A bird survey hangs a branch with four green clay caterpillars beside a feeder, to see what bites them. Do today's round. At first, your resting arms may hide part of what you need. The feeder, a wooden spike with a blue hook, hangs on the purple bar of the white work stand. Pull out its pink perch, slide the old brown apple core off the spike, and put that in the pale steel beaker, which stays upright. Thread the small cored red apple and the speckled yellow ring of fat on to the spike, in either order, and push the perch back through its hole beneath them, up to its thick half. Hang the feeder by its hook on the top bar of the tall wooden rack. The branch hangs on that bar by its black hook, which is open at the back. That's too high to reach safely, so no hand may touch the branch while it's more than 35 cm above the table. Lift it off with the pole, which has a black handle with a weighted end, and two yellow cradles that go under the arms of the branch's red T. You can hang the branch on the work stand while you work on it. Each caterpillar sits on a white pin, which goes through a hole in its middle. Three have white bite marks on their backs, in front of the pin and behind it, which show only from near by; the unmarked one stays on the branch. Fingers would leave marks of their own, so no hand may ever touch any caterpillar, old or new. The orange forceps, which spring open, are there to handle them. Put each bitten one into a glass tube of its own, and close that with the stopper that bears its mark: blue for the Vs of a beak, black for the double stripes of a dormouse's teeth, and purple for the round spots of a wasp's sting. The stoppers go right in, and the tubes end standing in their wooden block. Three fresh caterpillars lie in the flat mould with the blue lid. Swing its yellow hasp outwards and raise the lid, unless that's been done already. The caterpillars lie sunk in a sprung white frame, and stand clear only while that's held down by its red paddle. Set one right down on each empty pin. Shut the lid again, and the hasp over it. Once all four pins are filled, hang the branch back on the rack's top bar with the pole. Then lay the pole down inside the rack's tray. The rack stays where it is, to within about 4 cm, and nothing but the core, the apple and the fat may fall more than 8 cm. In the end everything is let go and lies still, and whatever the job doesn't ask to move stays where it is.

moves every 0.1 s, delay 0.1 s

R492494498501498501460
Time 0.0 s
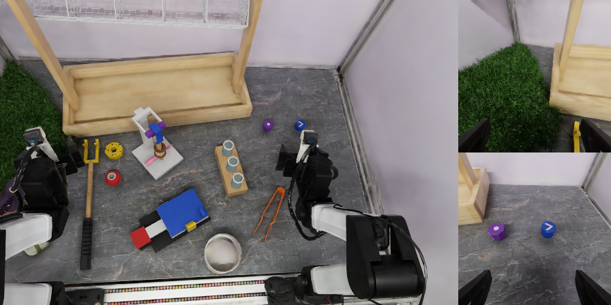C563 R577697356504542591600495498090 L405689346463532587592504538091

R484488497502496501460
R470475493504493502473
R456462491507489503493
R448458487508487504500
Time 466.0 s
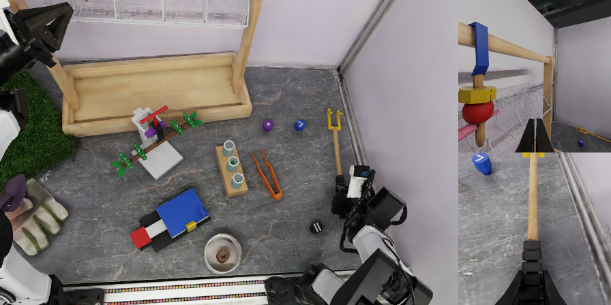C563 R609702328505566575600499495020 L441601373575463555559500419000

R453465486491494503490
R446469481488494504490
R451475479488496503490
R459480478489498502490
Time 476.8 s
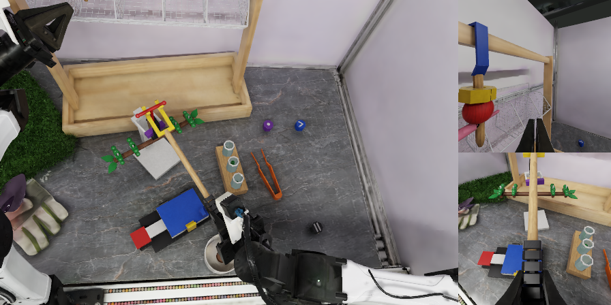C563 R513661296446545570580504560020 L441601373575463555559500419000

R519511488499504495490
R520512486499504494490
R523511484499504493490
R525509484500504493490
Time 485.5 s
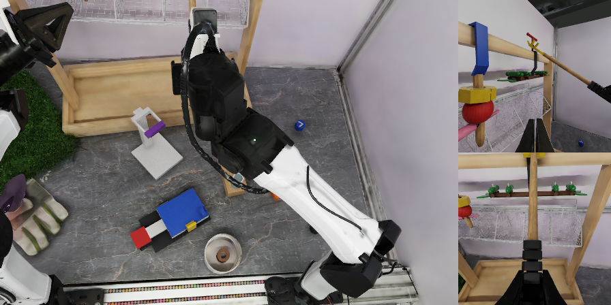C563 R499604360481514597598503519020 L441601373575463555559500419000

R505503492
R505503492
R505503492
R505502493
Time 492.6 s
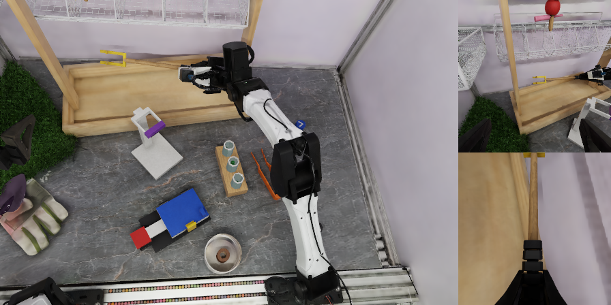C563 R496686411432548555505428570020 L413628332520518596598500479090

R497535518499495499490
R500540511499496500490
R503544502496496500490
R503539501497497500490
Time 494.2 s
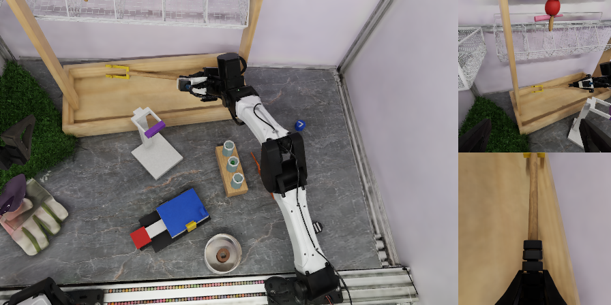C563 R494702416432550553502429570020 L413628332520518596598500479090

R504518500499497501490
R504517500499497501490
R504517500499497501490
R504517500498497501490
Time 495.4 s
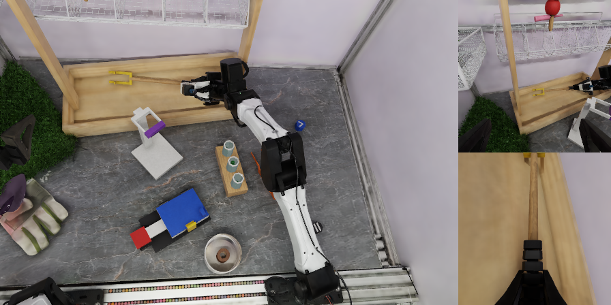C563 R495708416430550550501430571020 L413628332520518596598500479090

R500497500
hold
hold
R500498500
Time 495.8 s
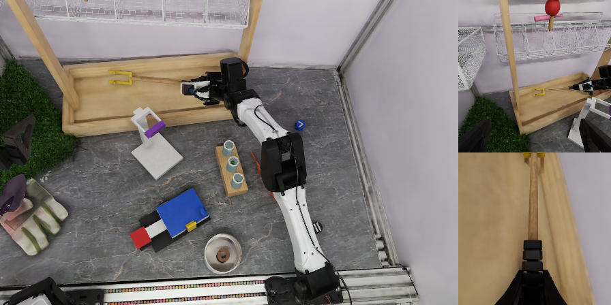C563 R495708416430550550501430571020 L413628332520518596598500479090

R500498500
R500497501
R501497501
R500497501
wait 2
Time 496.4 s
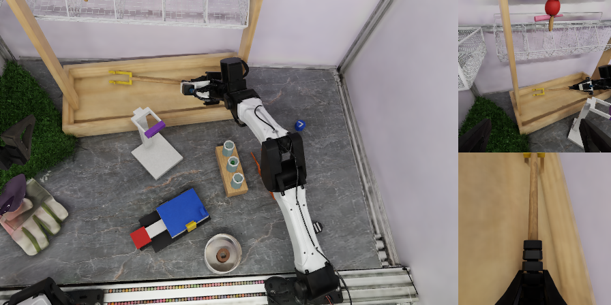C563 R495708416430550550501430571020 L413628332520518596598500479090

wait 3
R501500500500501500515
R501500500500501500515
R498495495500501500513
R497491489
R497481484
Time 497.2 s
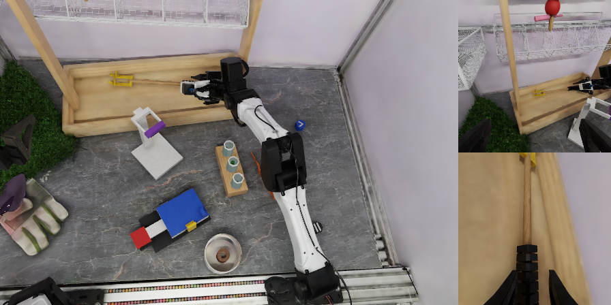C563 R495707416430550551502430571033 L413628332520518596598500479090

R496469483
R498460482500501500500
R502459480498502499500
R513469475494505498500
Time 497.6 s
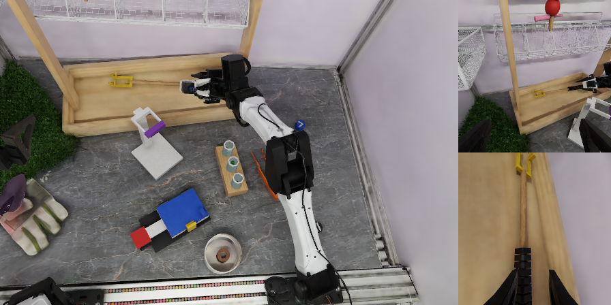C563 R496695411429548552502428570033 L413628332520518596598500479090

R523481471489508497500
R528492468486510496500
R532496468484511496500
R534498466483512496500
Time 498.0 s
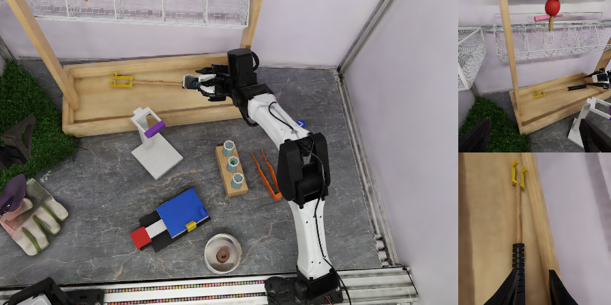C563 R500686404432552553505432573033 L413628332520518596598500479090

R537499467482513496500
R541500467481514495520
R542501467480515495520
R539506468481514495511
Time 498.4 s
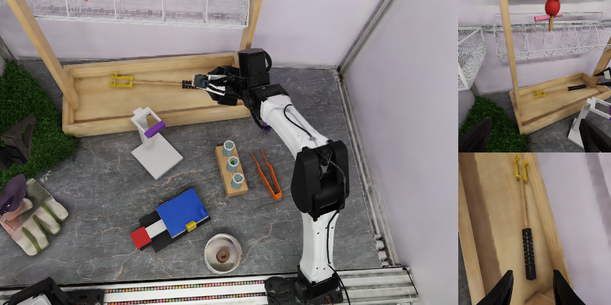C563 R509679396439559553511440579048 L413628332520518596598500479090

R540510467479515495500
R542513465477516494500
R536515470479513495500
R540516469478515494500
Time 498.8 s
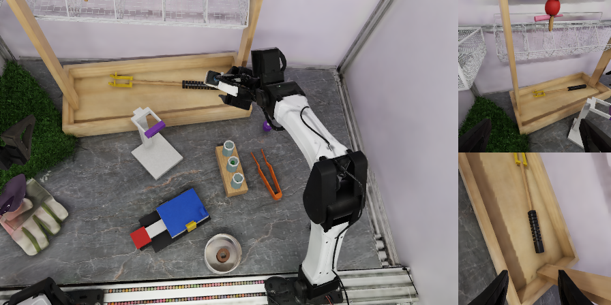C563 R520676390448567553520450584053 L413628332520518596598500479090

R543517467476516494500
R546518466474518494500
R548516468473519494500
R547515472474519494500
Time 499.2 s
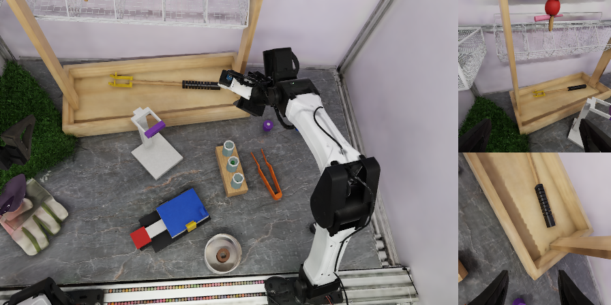C563 R531677384459578546530464588053 L413628332520518596598500479090

R545516473474519494500
R543526475473519493500
R542536477471519493500
R540549483469519493500
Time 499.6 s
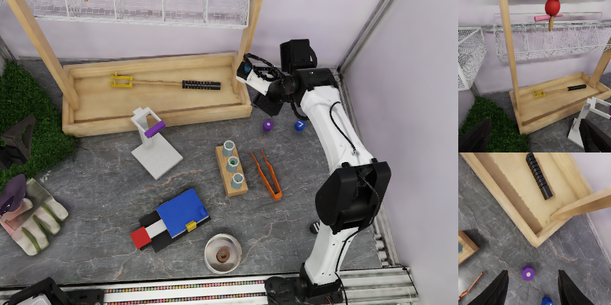C563 R544674382470586541545475586053 L413628332520518596598500479090

R538557486468518494500
R528550484473514495500
R522546483476511495500
R517540483479509496500
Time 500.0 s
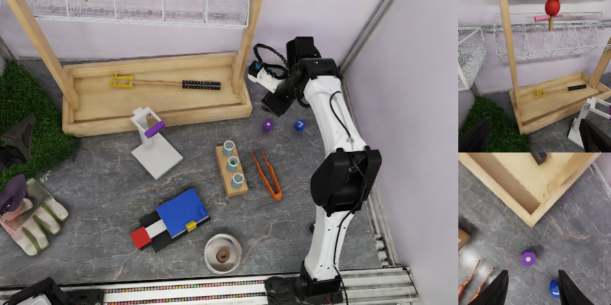C563 R554683383479594528558488581053 L413628332520518596598500479090

R514537488482508497500
R515539487483507497500
R513535485484506497500
R510532485487504497500
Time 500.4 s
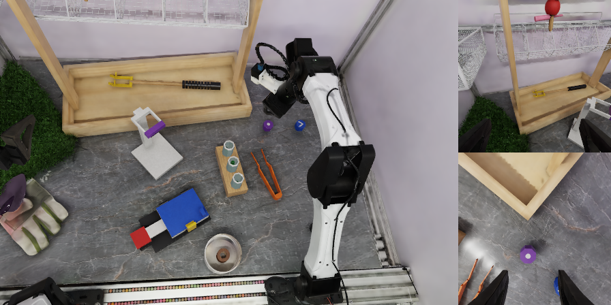C563 R557689384483596521563494577053 L413628332520518596598500479090

R507529486488502498500
R506530486489502498500
R506533486489502498500
R506536486489502498500
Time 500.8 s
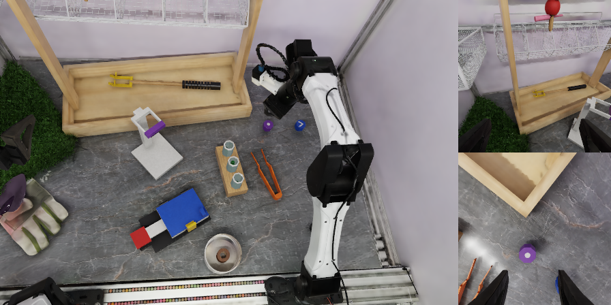C563 R557690383483596520564495577053 L413628332520518596598500479090

R506536486489501498500
R506531488490501498500
R506528488491501498500
R505528488490501498500
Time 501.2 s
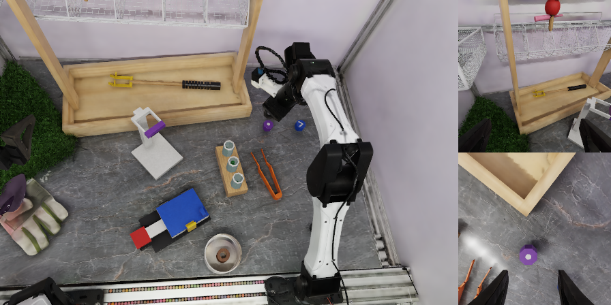C563 R557692383483597520564495576053 L413628332520518596598500479090

R506528487490501498500
R506526487490501498500
R506526487490501498500
R505524487491501498500
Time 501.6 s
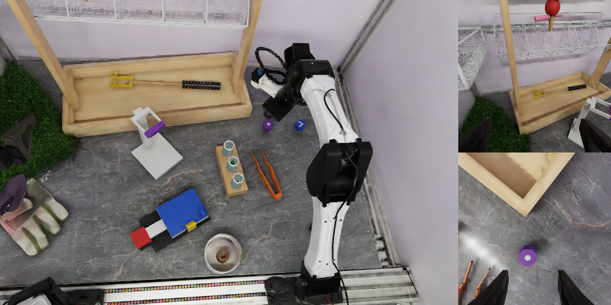C563 R558694383484597519565496576053 L413628332520518596598500479090

R503517488492501499500
R501507492496501500500
R500500497
R500498499
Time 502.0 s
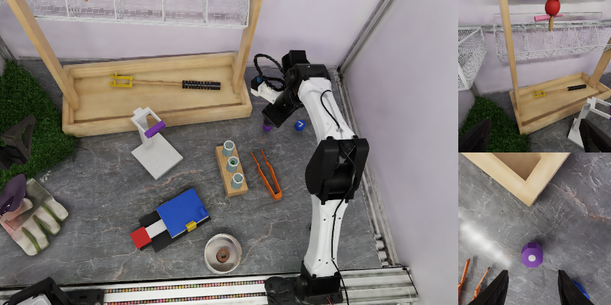C563 R559700380486598511565501576053 L413628332520518596598500479090

R500496500
R499495501
R499495501
R499495501
R499495501
R499496501
R499496501
R499496501
R496498501
R494499501
R494499502
R495497503
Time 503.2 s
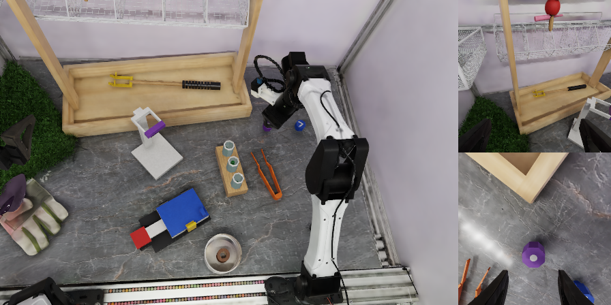C563 R559701379486598510566502575053 L413628332520518596598500479090

R496503507503500500500
R496509509504499500500
R496515507504499500500
R496518505
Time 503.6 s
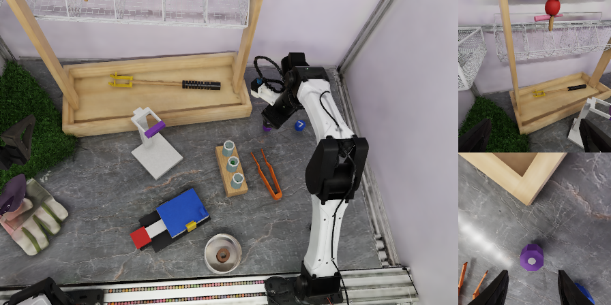C563 R559702380486598511566501575053 L413628332520518596598500479090

R496515504502499500500
R496505507503499500500
R496503508504499500500
R496506505
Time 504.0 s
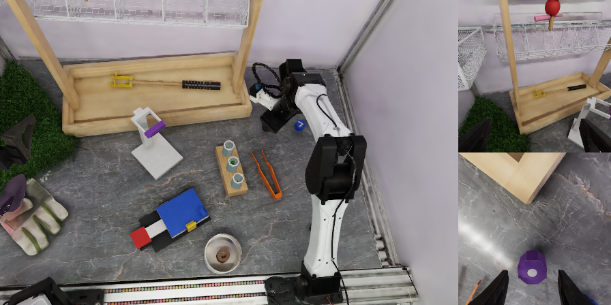C563 R559707380486598511566501575053 L413628332520518596598500479090

R496509503
R496509502501499500500
R496506503
R496506503
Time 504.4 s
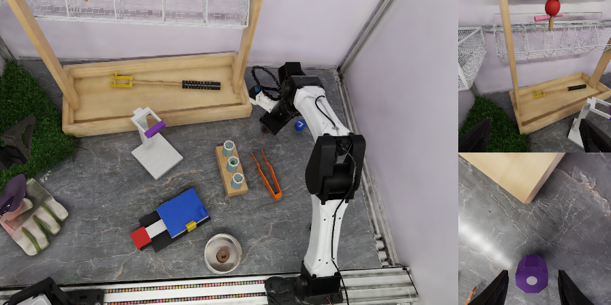C563 R559710380486598511566501575053 L413628332520518596598500479090

R496506502
R496503502
R496501503
R496500503
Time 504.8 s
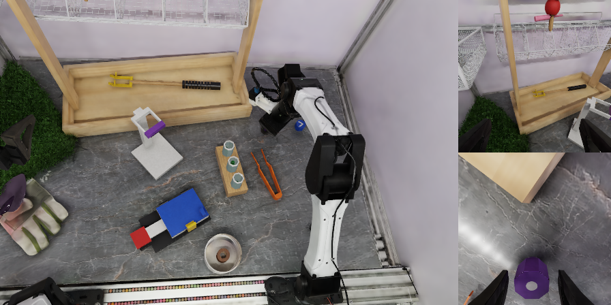C563 R559712380486598511566501575053 L413628332520518596598500479090

R496500503
R496500502
R496500502500499500470
R497500501500499500470
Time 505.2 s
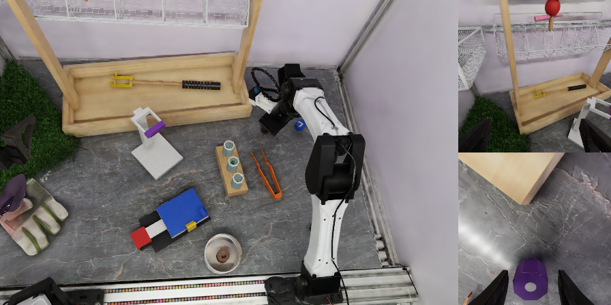C563 R559711380486598512566501575046 L413628332520518596598500479090

R497500501500499500483
R498500501500500500493
R498500501500500500493
R499500501500500500493
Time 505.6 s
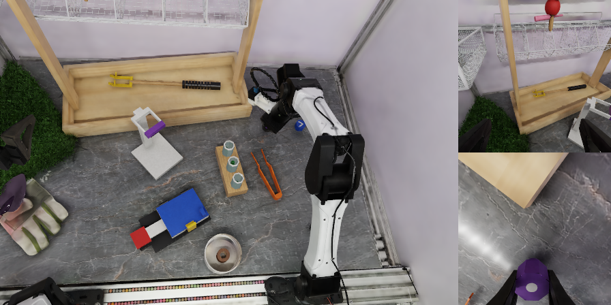C563 R558711380486598512566500575030 L413628332520518596598500479090

hold
hold
R501502500
R501502499
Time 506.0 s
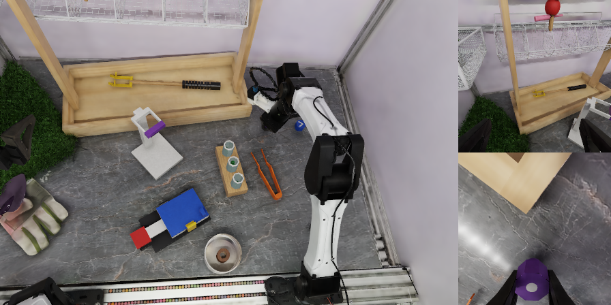C563 R558711380486598513566500575030 L413628332520518596598500479090

R501503499
R501503499
R501503499
R501502499
R501502499
R501502499
R501502499
R501502499
R501502499
R500493499
R500484499
R495472492499496500490
R491464484500493501490
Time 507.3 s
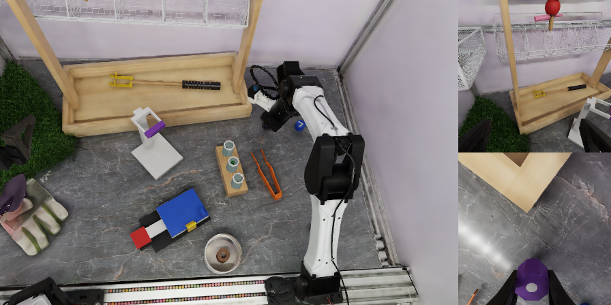C563 R558708381485598513566500575030 L413628332520518596598500479090

R483458467499488501490
R475447457501483501504
R468440449503479501500
R466442447504477502490
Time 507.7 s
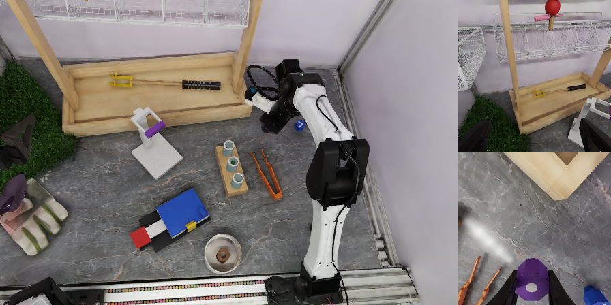C563 R553698370485599508557502582030 L413628332520518596598500479090

R470454449502479502490
R475466452501480501490
R479474456500482501490
R479478456500482501504
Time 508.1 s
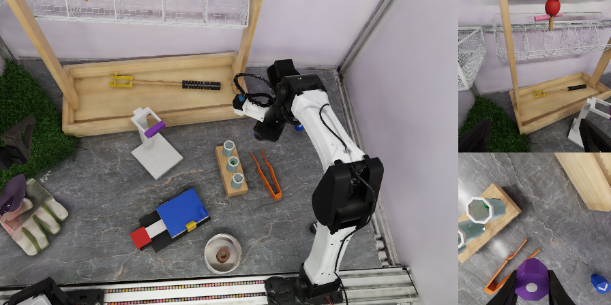C563 R546688358483598507542501591030 L413628332520518596598500479090

R478477456501482501500
R478477456502482502490
R477480455502482502490
R478484456502483502490
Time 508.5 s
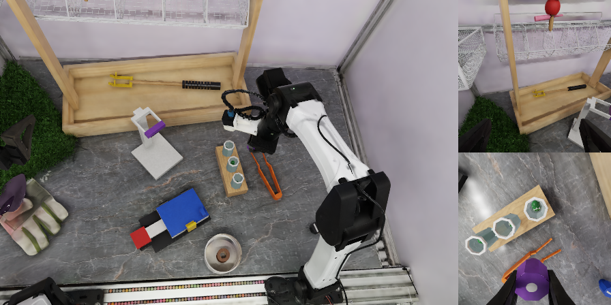C563 R539683344482598503525501597030 L413628332520518596598500479090

R480487459502484502504
R485490468502488502500
R488494476502489502490
R489498481503491503490
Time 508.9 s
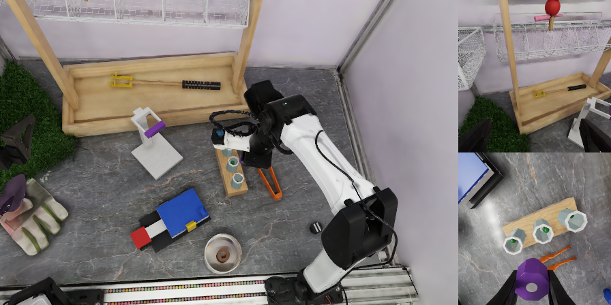C563 R534681334482598501513502599030 L413628332520518596598500479090

R488500483503491503490
R489498486504492503490
R492496492505494503490
R495498494504496503490
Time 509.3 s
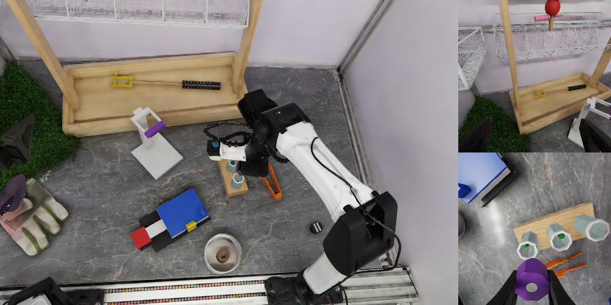C563 R532684330483598499507503600030 L413628332520518596598500479090

R497500494503497503490
R497501494503497503490
R497500494503497503490
R497498495503497503490
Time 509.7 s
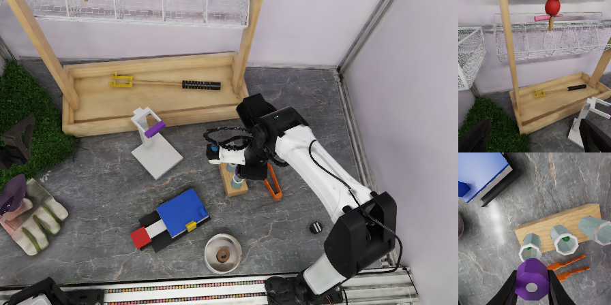C563 R532686329483599498507503600030 L413628332520518596598500479090

R496495496503497503490
R496493496503497503490
R496493496503497503490
R496493496503497503490
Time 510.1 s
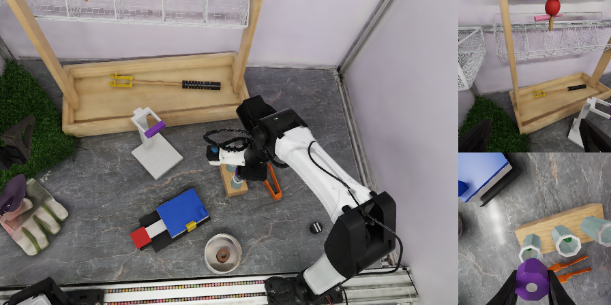C563 R532687329483599498507503600030 L413628332520518596598500479090

R496493496503497503490
R496493496503497503490
R497493496503497503490
R498495498502498502490
R499498499
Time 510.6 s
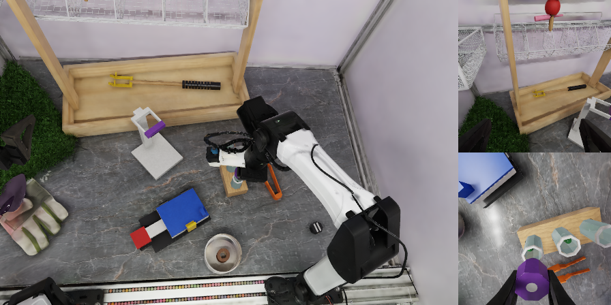C563 R532685328480598500504501600030 L413628332520518596598500479090

hold
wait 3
R500504501
R499507502501500500490
R500510501
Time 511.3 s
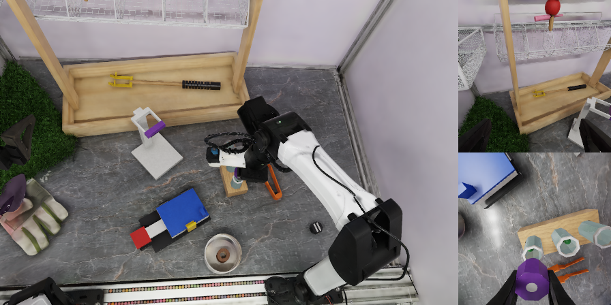C563 R531686328480598500504500600030 L413628332520518596598500479090

R500511500500500500490
R500506501
R500502503
R500501503
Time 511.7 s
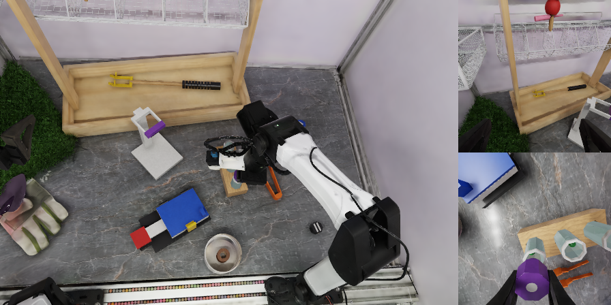C563 R532688327480598500504501600030 L413628332520518596598500479090

R500501502
R500502501
R501504501
R501506501
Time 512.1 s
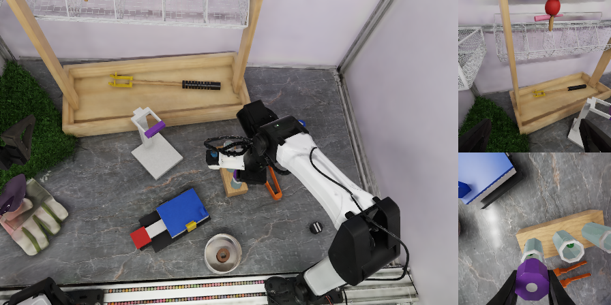C563 R531689328480598501504500600030 L413628332520518596598500479090

R501506501
R500507502
R499508502
R500510502
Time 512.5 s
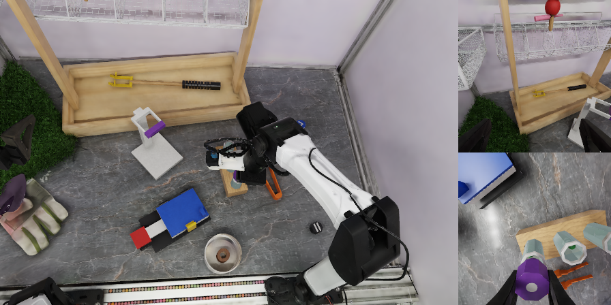C563 R531690328480598501503500600030 L413628332520518596598500479090

R500512501
R500511501
R499508501
R499505502
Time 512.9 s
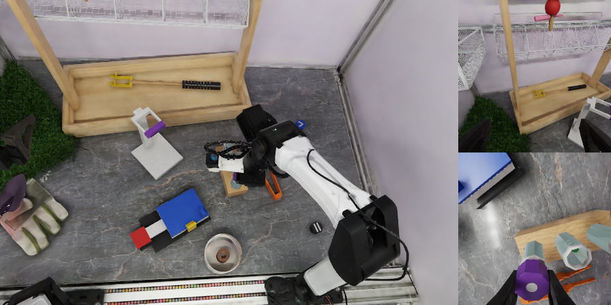C563 R531692328480598501503500600030 L413628332520518596598500479090

R500504501
R500504501
R500504501
R500504501
R500504500
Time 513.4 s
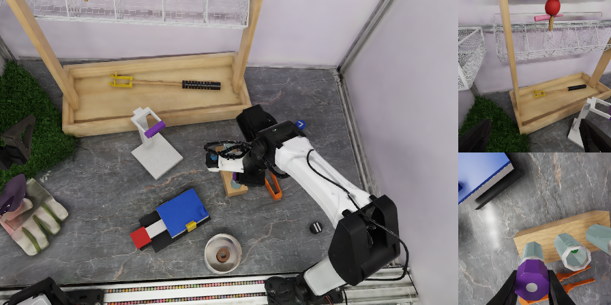C563 R531693328480598501503500600030 L413628332520518596598500479090

R500503500
hold
hold
hold
R500501500500500500518
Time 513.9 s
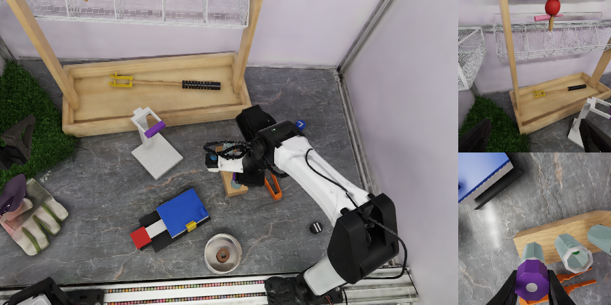C563 R531693328480598501503500600030 L413628332520518596598500479090

R500501500500500500518
R500500500500500500514
hold
hold
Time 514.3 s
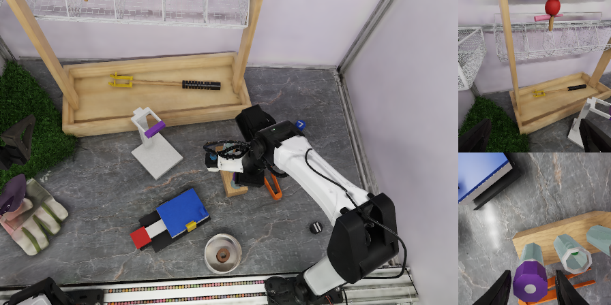C563 R531693328480598501503500600048 L413628332520518596598500479090

hold
R501492499
R501484499
R504472499499502500500
R507462499500503500500
R519465491500507500500
R531471480500510499500
